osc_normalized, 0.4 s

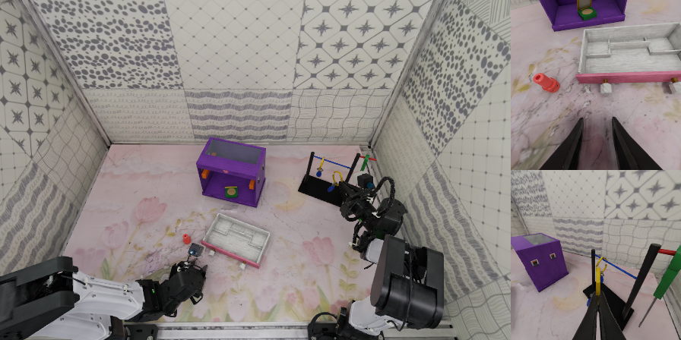R 384 -334 190, 92 38 -8, 38 -93 2, 4. L 191 113 26, 72 -25 -64, -38 -92 -7, 39. Camera -117 -56 884, 63 -1 -78, -1 -100 1

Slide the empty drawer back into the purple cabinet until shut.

[0.161, 0.067, -0.030, -0.001, 0.008, 0.001, 1.00, -0.010, -0.006, 0.012, -0.015, -0.001, -0.008, 0.15]
